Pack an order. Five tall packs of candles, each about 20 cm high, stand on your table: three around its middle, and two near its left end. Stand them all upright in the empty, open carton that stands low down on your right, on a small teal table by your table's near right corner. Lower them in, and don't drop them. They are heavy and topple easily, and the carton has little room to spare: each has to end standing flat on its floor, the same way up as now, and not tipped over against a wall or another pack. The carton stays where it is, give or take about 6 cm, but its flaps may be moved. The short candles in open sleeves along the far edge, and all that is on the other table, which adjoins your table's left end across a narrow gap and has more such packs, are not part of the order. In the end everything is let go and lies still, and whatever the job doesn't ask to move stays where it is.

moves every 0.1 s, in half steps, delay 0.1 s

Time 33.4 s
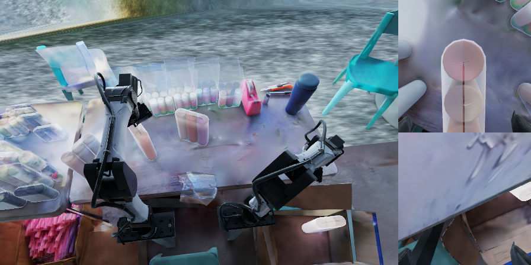C557 R588712336500600507593503464091 L425674375478594527580501561092

R462446544509480494500
R460446543511480494500
R449444544511480496500
R438436552511476496500
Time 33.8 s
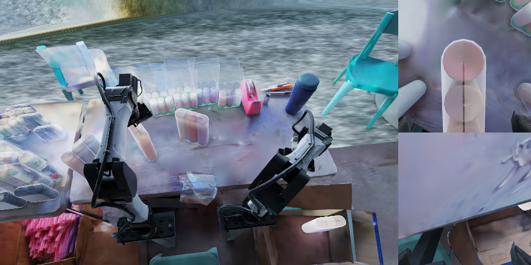C557 R580707342499600507598503479091 L425674375478594527580501561092

R456444543511484496500
R456446541511484496500
R446448541511482496500
R432442549511476496500
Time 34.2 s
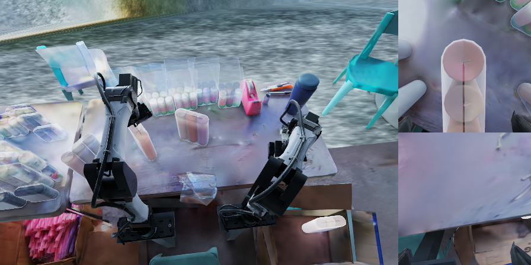C557 R571702348498600507600503492091 L425674375478594527580501561092

R451448536511484496500
R451448534511484498500
R443448536511482498500
R431444544511476498500
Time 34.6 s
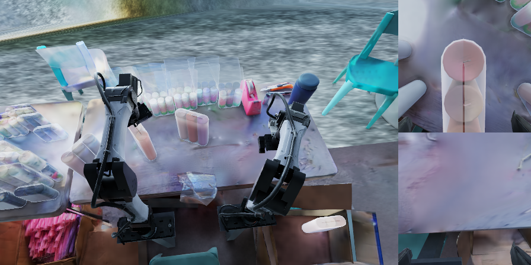C557 R562697354497600508600502505091 L425674375478594527580501561092

R449456533510484500500
R450460532508486499500
R439460532506482501500
R426454537506476501500
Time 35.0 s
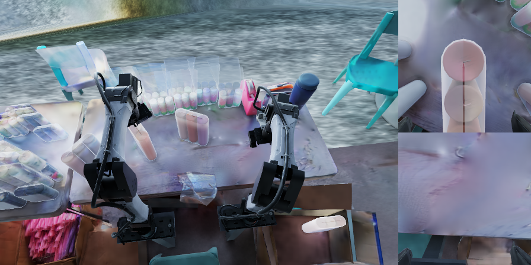C557 R552692360497599510598501518091 L425674375478594527580501561092

R448460529506484501500
R446462529506484501500
R438460529506482501500
R425458535508476501500
